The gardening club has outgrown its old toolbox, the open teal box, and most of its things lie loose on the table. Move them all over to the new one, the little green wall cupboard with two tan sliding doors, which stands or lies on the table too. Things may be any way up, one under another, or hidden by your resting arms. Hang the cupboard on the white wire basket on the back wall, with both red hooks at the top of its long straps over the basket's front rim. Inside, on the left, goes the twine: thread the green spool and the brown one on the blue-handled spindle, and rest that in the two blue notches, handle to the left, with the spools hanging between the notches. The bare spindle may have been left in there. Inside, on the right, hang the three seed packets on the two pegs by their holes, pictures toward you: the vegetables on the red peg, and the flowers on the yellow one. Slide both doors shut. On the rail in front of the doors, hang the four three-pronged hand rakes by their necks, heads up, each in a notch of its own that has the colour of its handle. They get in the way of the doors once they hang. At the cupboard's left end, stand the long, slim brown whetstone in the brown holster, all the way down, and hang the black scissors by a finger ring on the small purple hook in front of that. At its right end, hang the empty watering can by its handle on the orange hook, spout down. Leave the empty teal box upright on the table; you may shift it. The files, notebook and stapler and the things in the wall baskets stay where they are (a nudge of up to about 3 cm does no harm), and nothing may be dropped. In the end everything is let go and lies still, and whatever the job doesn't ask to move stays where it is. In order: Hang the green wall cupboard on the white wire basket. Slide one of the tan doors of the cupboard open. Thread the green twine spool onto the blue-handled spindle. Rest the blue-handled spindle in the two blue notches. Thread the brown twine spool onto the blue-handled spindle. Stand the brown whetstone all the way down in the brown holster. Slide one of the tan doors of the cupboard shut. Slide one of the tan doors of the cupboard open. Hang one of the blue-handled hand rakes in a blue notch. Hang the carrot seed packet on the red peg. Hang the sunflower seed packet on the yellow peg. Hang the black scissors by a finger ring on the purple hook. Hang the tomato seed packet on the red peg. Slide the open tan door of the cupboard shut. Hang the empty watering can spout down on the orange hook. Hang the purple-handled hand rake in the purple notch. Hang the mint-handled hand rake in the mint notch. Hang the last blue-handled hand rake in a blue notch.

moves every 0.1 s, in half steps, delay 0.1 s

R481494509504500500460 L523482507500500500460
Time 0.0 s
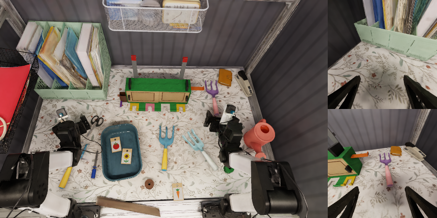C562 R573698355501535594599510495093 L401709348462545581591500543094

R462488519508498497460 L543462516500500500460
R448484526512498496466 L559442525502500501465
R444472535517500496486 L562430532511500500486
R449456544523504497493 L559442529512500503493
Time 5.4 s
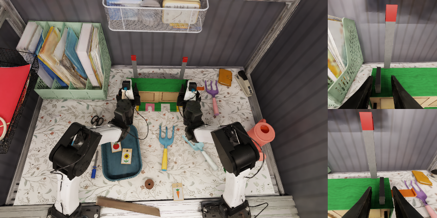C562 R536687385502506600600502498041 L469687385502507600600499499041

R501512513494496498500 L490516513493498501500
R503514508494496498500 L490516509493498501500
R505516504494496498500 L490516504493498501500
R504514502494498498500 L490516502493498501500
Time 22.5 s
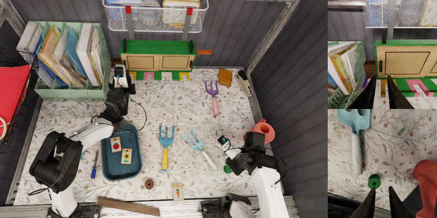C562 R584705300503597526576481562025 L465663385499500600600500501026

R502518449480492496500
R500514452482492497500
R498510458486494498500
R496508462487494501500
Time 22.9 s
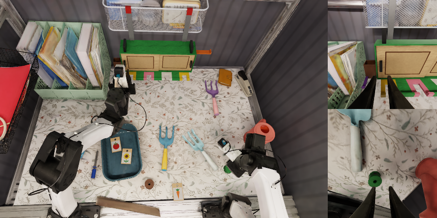C562 R585707298505597523575481563025 L465663385499500600600500501026

R494508463487494501500
R492508462485494500500
R491508464487494501500
R492506466487496501500
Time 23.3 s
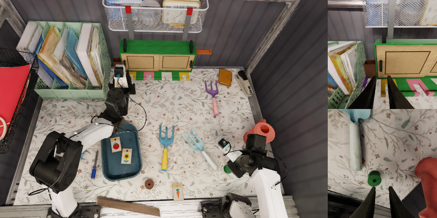C562 R585707298505597523575481564025 L465663385499501600600500501026

R494506474488498502500
R496504483493498501500
R499502493
hold
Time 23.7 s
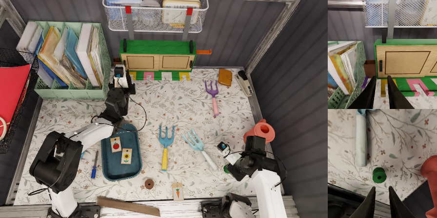C562 R584707294504598518574485565025 L465663385499501600600500501026

hold
hold
hold
R501500503500502500538 L498498514
R501500503500500500538 L498496532
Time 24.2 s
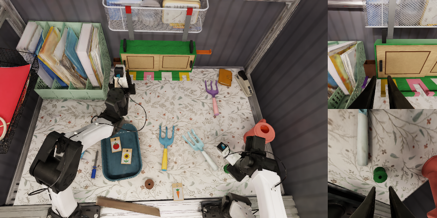C562 R584707294504598517574485566034 L465663385499501600600500501026

R501500503500500500519 L496498546
L500516552
L506542542492502503500
L513550531490504504500
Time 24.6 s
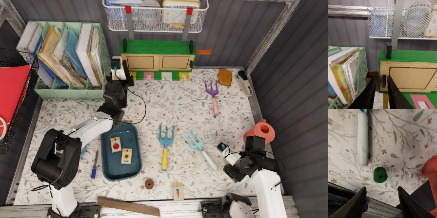C562 R584708294504598517574486566063 L463656392496496600600497504026

L525546517490504504500
L534538512492506503500
L548532509495506502500
L556536510494504504500
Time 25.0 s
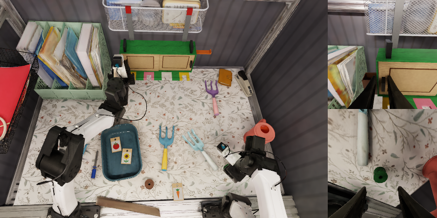C562 R584708294504599517574486566063 L464658394496497600600498504026

L570538508492504503500
L574540505492502503500
L572540504492502503500
L572540504492500503500
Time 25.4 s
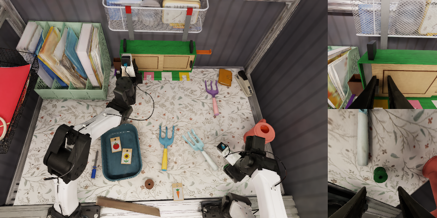C562 R584708294504599517574486566063 L473658395498496600600497502026

L572540504491500505500
L572540504491500505500
R499524502491496501500 L570540503491500505500
R500544500483494504500 L562540502491500505500
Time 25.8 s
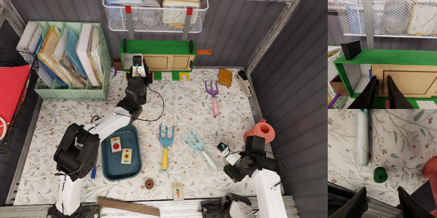C562 R584708294504599517573486566063 L483657396497497600600497502026

R500552500481492503500 L551540502491502505500
R499554497481492503500 L549540503493502506500
R501542498488494502500 L546542504493502506500
R500534500491496501500 L548542505493502506500
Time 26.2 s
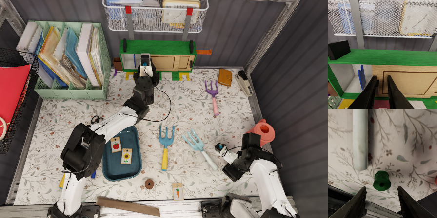C562 R584715294501600506572495569063 L489657396497497600600497503026

R499528497493496501500 L540544502493502506500
R498524495493498501500 L537544500491502507500
R497522492493498501500 L534544501492502508500
R497524492493498501500 L536544502492502508500
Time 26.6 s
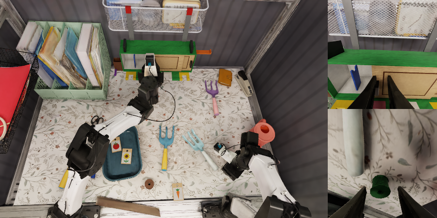C562 R585718295500600503571498570063 L493657396497497600600496503026

R496524490493498501500 L539546501493504506500
R496524490491498501500 L539546499492504508500
R496520490493498501500 L535546499492504508500
R496514490493498501500 L528546501492504508500
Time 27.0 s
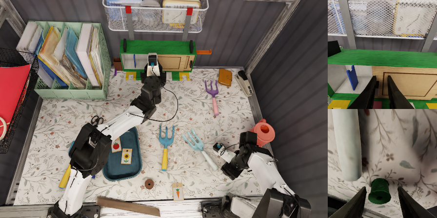C562 R585721295499600501571500570063 L496657396496496600600496503026

R496510490 L523546501492504508500
R496508488 L522546500492502508500
R496508488 L522546500492502508500
R496506488 L522544500492504508500
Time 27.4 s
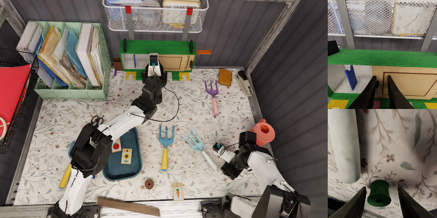C562 R585722295499600500571500571063 L496657396497497600600496503026

R496506490 L517542501492504508500
R497504492 L511528500496502505500
R496504494 L506514500
R498502495 L503504499
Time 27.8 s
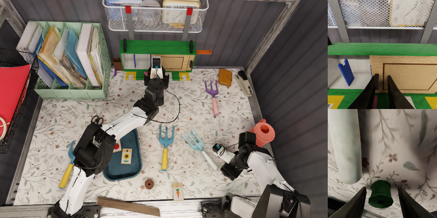C562 R585722294499600499570502571063 L499662397497500600600499503026

hold
hold
hold
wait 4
R500498500500500500460 L507498499
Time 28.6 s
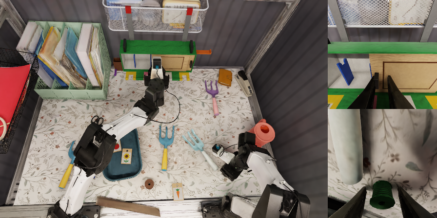C562 R584722294499600498570502571063 L499663397497500600600499503026

R500498500500500500460 L512498498
R500498500500500500460 L511498500
R500500500500500500464 L508498501
R500500500500500500464 L503494503
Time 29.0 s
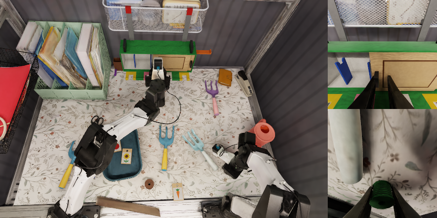C562 R584722294499600498570502571037 L500663396498500600600500502026

R500500500500500500464 L500492504
L500492504
L498492504
L499492502
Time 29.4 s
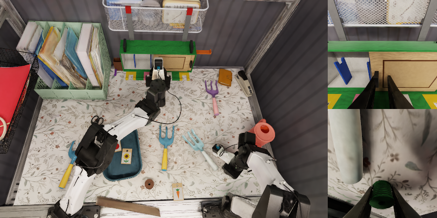C562 R584722294499600498570502571037 L500663396498500600600499502026

L500494500
L500496500
hold
hold
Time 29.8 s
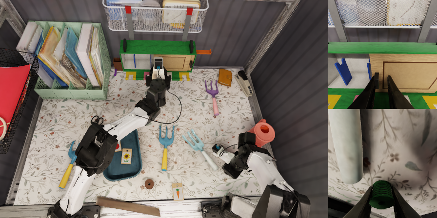C562 R584722294499600498570502571037 L500663396497499600600499503026

L499498482
L496500464
L494500448
L490488435
L471470429494502493500
L448462426489500489500
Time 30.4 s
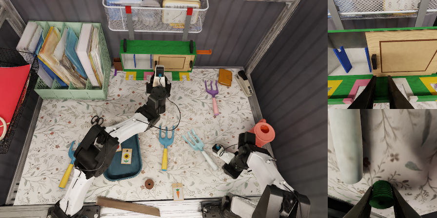C562 R584722294499600498570502571037 L501670391499504600600503501026

L429468427482498486500
L440474447484498487500
L442500448478500491500
L440524442471500492500
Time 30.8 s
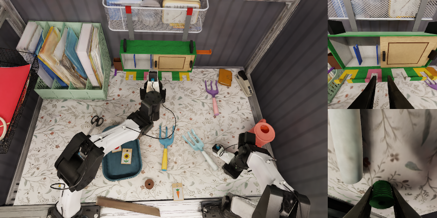C562 R584722294499600498570502571037 L496666379502511599600499498026

L430540430465502496500
L441524443474500496500
L441518443474500494500
L439522438471500492500
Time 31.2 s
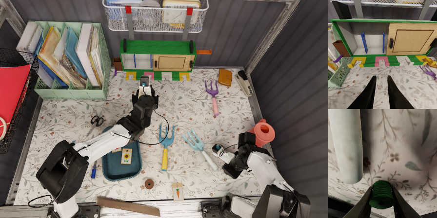C562 R584722294499600498570502571037 L490670371505524597600497496026

L429534425466500494500
L440524440472498495500
L441526439472500495500
L440534432469500496500
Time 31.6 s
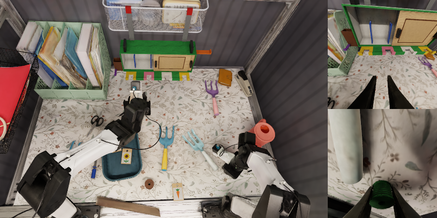C562 R584722294499600498570502571037 L483673362508537592600493494026

L430544419465500496500
L440530436471500497500
L443530435471500497500
L440536430468500498500
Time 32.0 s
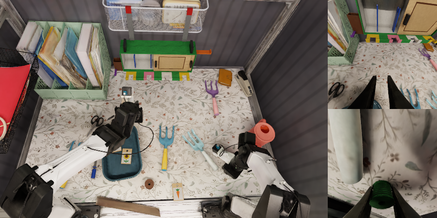C562 R584722294499600498570502571037 L476676354511549586599490493026

L431546415462502497500
L442536430470500498500
L443536429468500498500
L441542423467502497500
